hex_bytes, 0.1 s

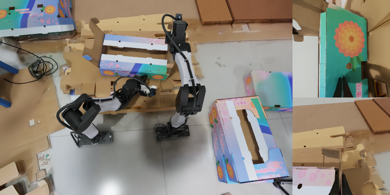R 174 729 670, 5 52 85, 100 0 -6, 3. L 21 864 467, 54 29 79, -4 95 -31, 0. Camera 1017, 3 93 36, 100 -3 0

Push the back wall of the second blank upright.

800800800800800800FFF7C28167258477FF70AD62
